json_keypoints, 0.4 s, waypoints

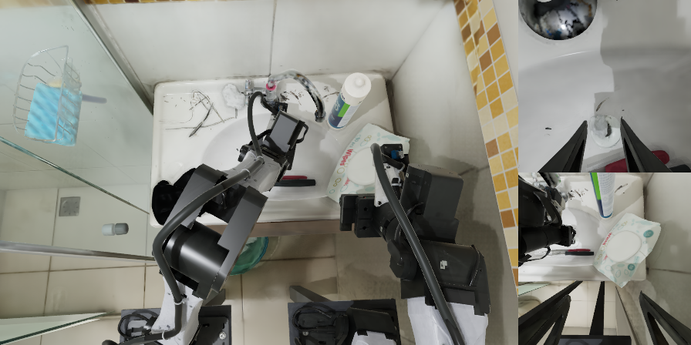R 238 -196 163, 48 1 -88, 0 -100 -1, 90. L 417 -41 -47, 46 -9 -88, -21 -98 -1, 42. Camera 136 12 769, 26 -2 -97, -4 -100 1
{"right": {"points": [180.3, -197.0, 268.7, 237.8, -141.0, 163.9, 238.2, -251.0, 163.0]}, "left": {"points": [361.1, -29.9, 58.7, 410.1, -71.1, -47.4, 423.3, -10.7, -46.8]}}

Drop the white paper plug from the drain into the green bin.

{"right": {"points": [180.1, -197.3, 268.6, 237.6, -141.4, 163.8, 237.9, -251.1, 163.0]}, "left": {"points": [356.4, -19.9, 22.1, 397.3, -54.0, -89.8, 410.0, 6.4, -86.5]}}
